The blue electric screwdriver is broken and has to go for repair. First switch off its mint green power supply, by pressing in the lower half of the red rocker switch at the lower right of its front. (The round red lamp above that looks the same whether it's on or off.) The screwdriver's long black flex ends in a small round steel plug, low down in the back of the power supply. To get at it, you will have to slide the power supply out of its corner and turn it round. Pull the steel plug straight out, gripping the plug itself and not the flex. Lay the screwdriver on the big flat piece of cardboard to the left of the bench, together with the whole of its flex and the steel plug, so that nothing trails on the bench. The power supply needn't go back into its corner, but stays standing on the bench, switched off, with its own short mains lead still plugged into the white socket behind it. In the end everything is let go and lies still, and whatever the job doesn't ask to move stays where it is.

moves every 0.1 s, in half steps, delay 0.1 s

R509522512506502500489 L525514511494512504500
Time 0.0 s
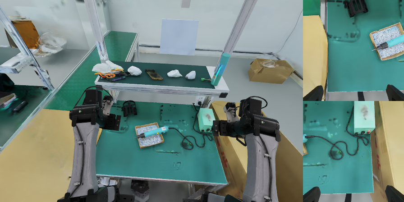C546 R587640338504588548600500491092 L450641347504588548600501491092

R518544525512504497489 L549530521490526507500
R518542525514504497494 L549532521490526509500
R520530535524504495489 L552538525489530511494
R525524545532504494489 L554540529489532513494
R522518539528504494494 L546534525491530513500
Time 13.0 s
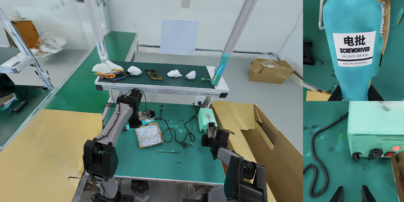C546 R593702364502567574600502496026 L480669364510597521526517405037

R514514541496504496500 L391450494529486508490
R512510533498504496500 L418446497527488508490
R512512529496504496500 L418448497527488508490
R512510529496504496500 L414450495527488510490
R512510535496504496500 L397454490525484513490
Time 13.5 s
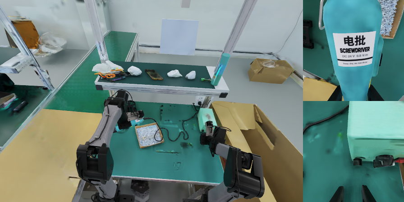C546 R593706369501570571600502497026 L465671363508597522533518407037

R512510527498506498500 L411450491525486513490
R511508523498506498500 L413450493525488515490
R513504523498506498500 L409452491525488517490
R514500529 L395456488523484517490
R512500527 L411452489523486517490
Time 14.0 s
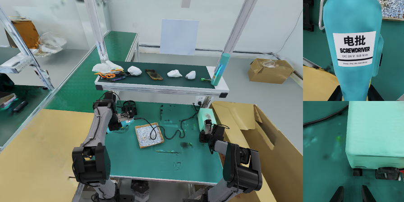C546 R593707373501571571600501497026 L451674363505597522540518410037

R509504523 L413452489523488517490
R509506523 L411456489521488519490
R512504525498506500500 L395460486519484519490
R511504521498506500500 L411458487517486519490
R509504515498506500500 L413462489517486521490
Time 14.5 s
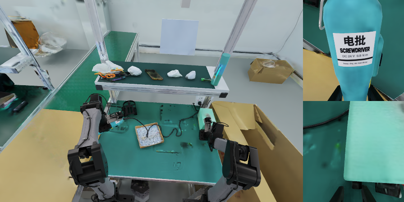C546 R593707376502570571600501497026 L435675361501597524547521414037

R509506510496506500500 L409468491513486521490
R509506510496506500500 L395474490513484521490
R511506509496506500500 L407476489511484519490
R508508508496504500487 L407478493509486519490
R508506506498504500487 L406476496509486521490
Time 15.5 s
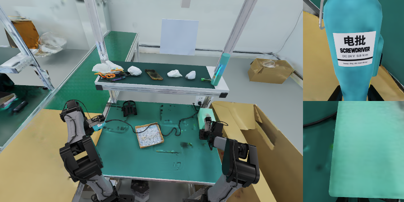C546 R595708377504572569600500494014 L410681358495597523558521422037

R498494506 L396456498512482527490
R498494506 L408454497510484525490
R498494506 L420450497508488528490
R498494506 L420448497508488528490
R498494506 L423450491508488526490
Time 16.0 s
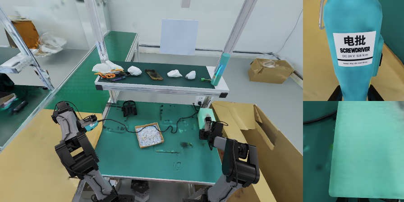C546 R595708377504572569600500494014 L398684359492597523563523426037

R498494506 L427450488508488526490
R498494506 L433448490508488526490
R498494506 L438446494508488528490
R498494506 L438444494508488528490
R498494506 L438444494506488528490
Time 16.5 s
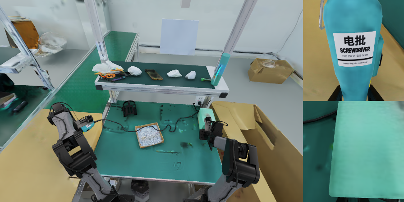C546 R595708377504572569600500494014 L393685358491597523565523427037

R498494506 L433444492506488528490
R498494506 L439444490506488528490
R498494506 L447444489506490526490
R498494506 L451442489506490526490
R498494506 L453442489506492526490
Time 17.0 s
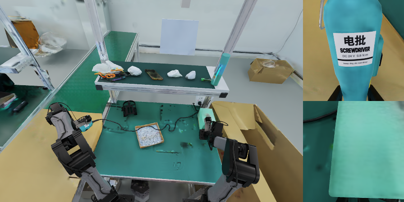C546 R595708377504572569600500494014 L390685358490597523566524428037

R498494506 L453442489506492526490
R498494506 L453442489506490526490
R498494506 L459446490505492524490
R498494506 L469454492503494520490
R498494506 L484462493503496516490
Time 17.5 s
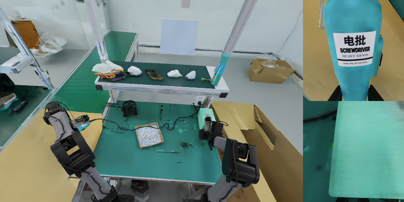C546 R595708377504572569600500494014 L385683358484596523566528430037

R498494506 L494468496505498512490
R498494506 L498472498504498508490
R498494506 L500484500
R498494506
R498494506 L502508502
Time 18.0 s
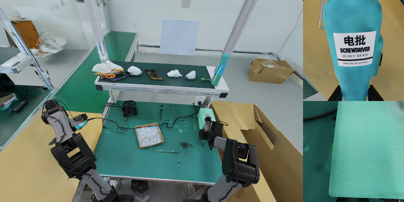C546 R595708377504572569600500494014 L384678357478594524565533431037

R498494506 L502508504
R498494506 L502508502
R498494506 L502508502
R498494506 L502508502
R498494506 L502508502
R498494506 L502508502
R498494506 L502508502
R498494506 L502508500
R498494506 L502508500
R498494506 L502508500
R498494506 L502506500
R498494506 L502506500
R483470515504496502490 L481516489500494498490
R469446524506494502490 L463526480500486496490
R465440526506494502490 L461528478500486496490
R447424525510494503490 L446540471498480494490
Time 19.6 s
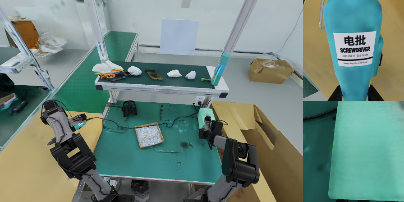C546 R594708377504574567600501493014 L381677356476594525566535433037

R431410522514494503490 L440548469498478494490
R421412513516496503490 L434554468498476494490
R412416501518496505490 L428550466500474496490
R412418495520494505490 L424548464500474496490
R415422493524494505490 L424544464502474498490
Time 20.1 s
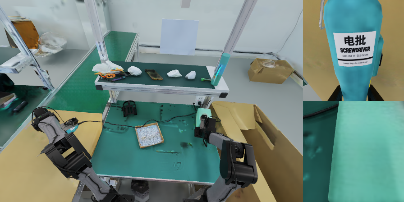C546 R586706377508578562599501486014 L370684350475595521576532443037

R421424491526494502490 L422542467502474498490
R425426490528494502490 L420534471502474500490
R431426490528494502490 L418530473504474500490
R435424490528494502490 L416528473504474502490
R437424490528492502490 L420532469502476502490
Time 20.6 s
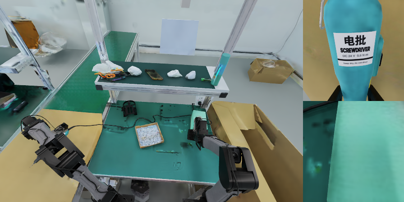C546 R574706371508579561599502484014 L357693343475595517585530456037

R439426490528492502490 L422536469502476500490
R441426487530494502490 L428546472500480500490
R441428487530494502490 L434552476500484502490
R443428487528496504490 L445558479500490502490
R445430489528496504490 L449560483
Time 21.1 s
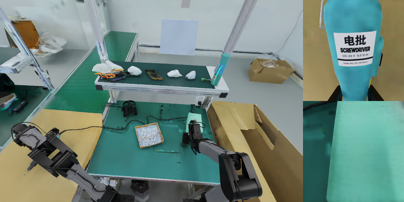C546 R565705364508579561599502485014 L345701337474595514589530467037

R445430489528496504490 L461552490
R445432487528498504490 L472544494
R445432485528498504490 L480526497
R445434485528498506490 L488518497
R445434483526494506490 L494520492498500498509
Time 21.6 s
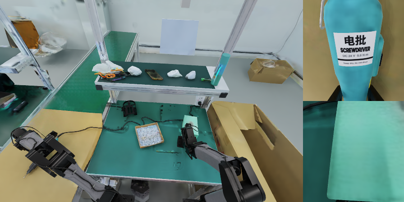C546 R556705358508579561599503484014 L340708337471595514590532469037

R445436483526492506490 L497522490
R447436479526482506490 L499518488498500496526
R448438475526472506490 L501512488498500496525
R482446475524468503490 L515486483496500494513
R511454477520466497490 L531460476495502490500
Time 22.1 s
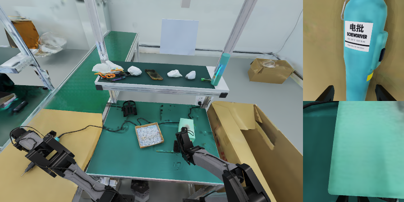C546 R550704351505578562599503489014 L338707337468594516589535470061

R525460484518468495490 L537444474493502490500
R531462490520466493490 L551420475495500490500
R536464492520466493490 L561406476497500490500
R530464494520468493490 L563420476495500488500
R530464498520466493490 L582438489499496484500
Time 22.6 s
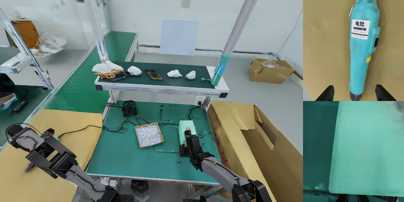C546 R556704346495579562600503505014 L341696336467593516588537470061

R530462502522464493490 L598458500501494480500
R528462502522464493490 L604474504501492476500
R526462504524466493490 L621490515500492472500
R524464507524466493490 L627502519502490470500
R524464507525464490490 L635508520504490468500
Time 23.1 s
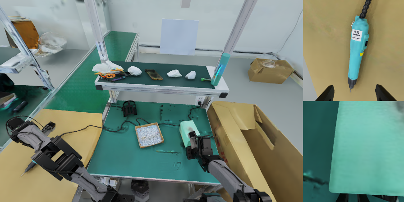C546 R563703344486579560598502519014 L350684339466592519590538476061

R517462509526468492490 L613510511502492472500
R517462509524468493490 L609504514504490474495
R519464511523466491490 L611504513504488474495
R521464511523464491490 L623504519506488472500
R513462513523466491490 L607504514504492474500
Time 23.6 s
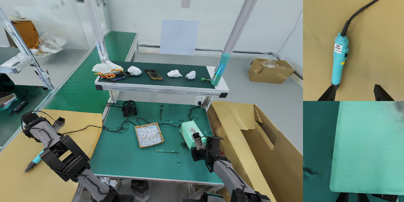C546 R569704342480578559595502530014 L365683345471593523593533484057

R515462517521466491490 L607504512504490474500
R519462517521466491490 L609506510504488474500
R525464519519464491490 L623508515504488472500
R517464517522468493490 L605506512502490474500
R519464519520468493490 L603504510503490476495
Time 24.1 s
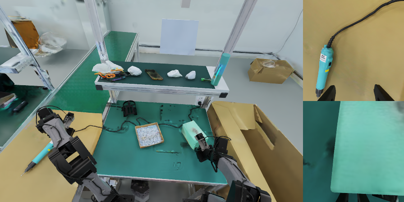C546 R574704342474578557592501540014 L380680351475593528596528492057

R521464519520468493490 L605506508502488474495
R527466520520466493490 L619508509502488474500
R519466519520470495490 L601508506501490476500
R519466521520470495490 L598506504501488476500
R519464521520470497490 L598508504501486476500
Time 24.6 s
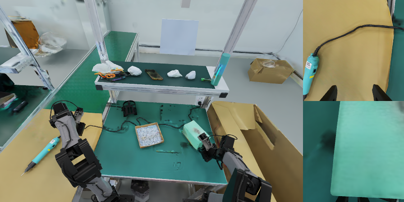C546 R580704342469579553586501550014 L395677358479592534597522499052

R525466523520468497490 L611510507501486476500
R517466521520472499490 L594510500499490478500
R515464521520472499490 L590508499499488478495
R517464523520472501490 L592510499497486478495
R522464525520470501490 L604512500497486476500
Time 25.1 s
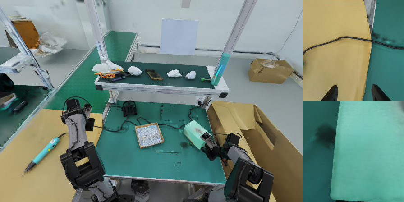C546 R585705343464580548580500560014 L409675364484591538599515507049

R513464521522474503490 L588512495495490480500
R501462518522480503490 L583514489493488480500
R493460514522484503490 L585516489493486478500
R491460515520486503490 L600518492491488479500
R491460515520486503490 L583518485489490483500
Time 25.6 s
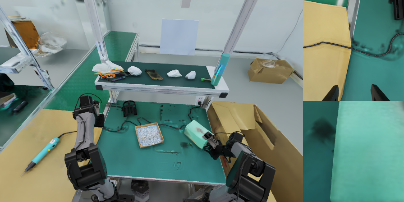C546 R589705345461580545576500565014 L424673369490590541599505513048

R491464513522488505490 L579520481487488481500
R491470511520488507490 L581520479487486481500
R488476507521490509490 L593520480485488479500
R488476507519490509490 L577520477485492483500
R486482505519492511490 L575522474483490481495
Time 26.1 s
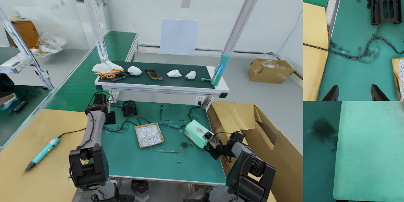C546 R589704345461580546575498567014 L441673373497590543598495517048

R486486503517492513490 L579524475481488479495
R484492501517492513490 L595526476479490477500
R482492499515494513490 L581526475479494479500
R482494497515494515490 L577530477477494479500
R482500495515496515490 L581532479475492477500
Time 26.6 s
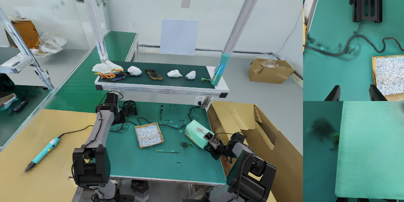C546 R590705345460578547574497568014 L455673374504591542597486522044

R480504493515496517490 L597538480472494474500
R480502493513496515490 L583538477475496477500
R480504493511496515490 L579540473473494478500
R479506491511496515490 L581538475473494476500
R477508489511496517490 L597542476470496474500
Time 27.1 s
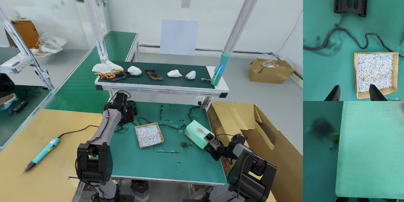C546 R591706345458576549573497568014 L469675375514591538593475526044

R477508489509496515490 L579538477473498478500
R477504489507496514490 L579536479473496478495
R475502489507496514490 L583534481475496477495
R475502489507498514490 L599534482475496475500
R475502489507498514490 L583534481477498479500
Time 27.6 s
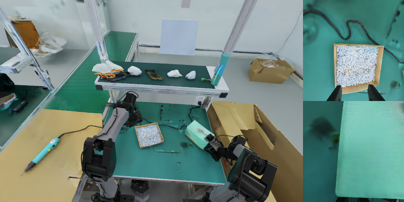C546 R591707345457575550573496568014 L484678374526591532588465531039

R475502489507498514490 L581532485477498477500
R475498491505496512490 L583532489477496475500
R477498491503496510490 L597534488476496473500
R477498491501496510490 L583532485479498479500
R481498491499498510490 L583532485477498479500
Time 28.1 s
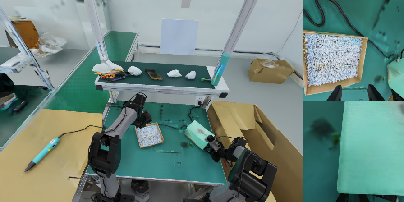C546 R591707345456572553574495567014 L499681374538589526582455535039

R484498493498498508490 L585530487477498477500
R484498493498498506490 L597534488477498475500
R484498493496498506490 L581534483479500479500
R484498493496498506490 L583534485479500479495
R484498493496498506490 L587532489479498477495
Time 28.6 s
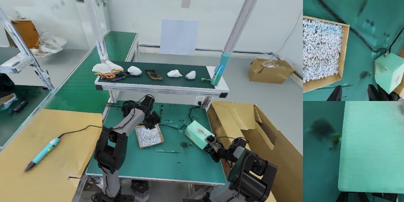C546 R591707345456571554574495567014 L514684374549585522575447540038

R484498493496498506490 L600536490477498477500
R484498493496498506490 L579534487479500481500
R484498493496498506490 L578534489479500483500
R486498493496498506490 L580534495481500483500
R484498493496498506490 L588538497481500483500
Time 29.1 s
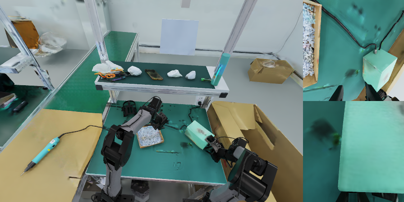C546 R591707345456571554574495567014 L528686376558579519566441545035

R486498493496498506490 L596546496481502487500
R486498493496498506490 L594550500481502489500
R486498493496498506490 L580544503485502491500
R486498493496498506490 L572548506486502495500
R486498493496498506490 L566548504486502499500
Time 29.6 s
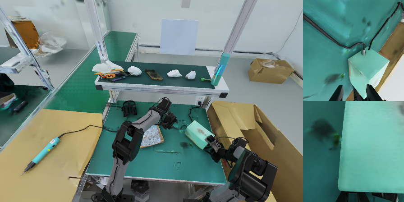C546 R591707345455571554574495567014 L545690379565574517560437548035

R486498493496498506490 L564548506488504501500
R488498495496498506490 L544548495488504503500
R488498495496498504490 L533552490488504505500
R490498495 L528552492488504507500
R492498494 L530552494488504507500
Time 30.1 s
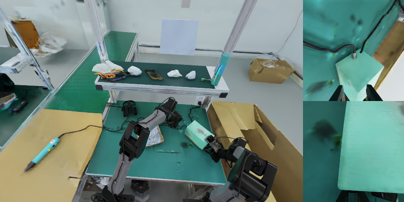C546 R590707344454571554573496568014 L554691383567572516558435549035

R494498496 L527554490488504509500
R496500496 L521556485486504509500
R498500496 L515558483487502511500
L513560483485502511500
L513560483485502513500
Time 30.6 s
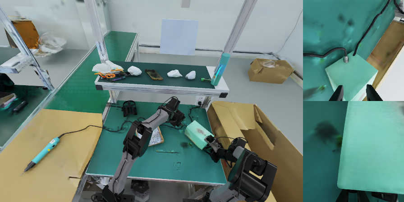C546 R589707344453571553573497568014 L560692386569571517557433548035

L511560481485502513500
L505562476485504513500
L498562474485502515500
L494562474485502515500
L494560474485502515500
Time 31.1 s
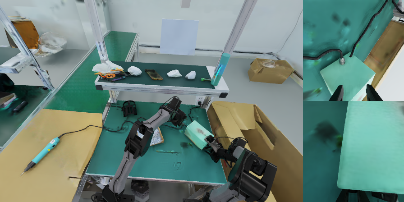C546 R589707344453571553573497568014 L562692387569570517556433548035

L494560474485504515500
L494560474485504515500
L495554476487504513500
L495536482490502509500
L495514490
hold
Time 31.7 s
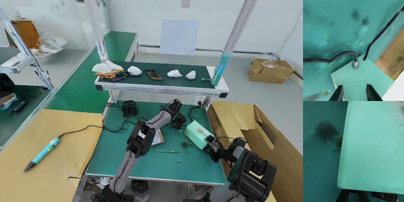C546 R589707344453571553573497568014 L562699384565575511560439552035

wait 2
R500504496 L502504504
R500508496 L504508508502500498500
R500512496 L509514512
R500514498 L511518515504500498500
R500514498 L517522517
R500514498 L523516519506498496500
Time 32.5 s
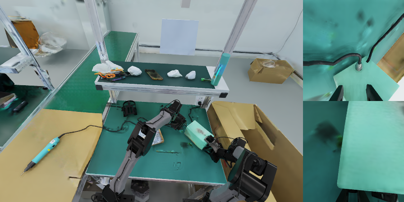C546 R589707344453571553573497568014 L561702384564576510561441553035

R500514498 L529508518508500494500
R500514498 L533504518510500493500
R502514498 L533504520508498492500
R502514498 L533506520508498494500
R502514498 L531508520506498494500
